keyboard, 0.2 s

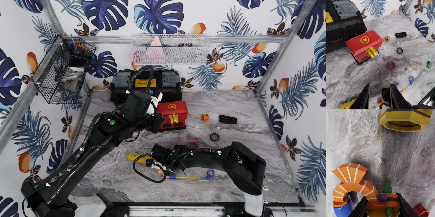R 32 868 339, -4 95 31, 5 -31 95, 41. L -19 574 413, 48 65 59, 85 -17 -50, 32. Camera 900, 0 78 63, 100 0 0

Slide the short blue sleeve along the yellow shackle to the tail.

R> a1 w1 z13
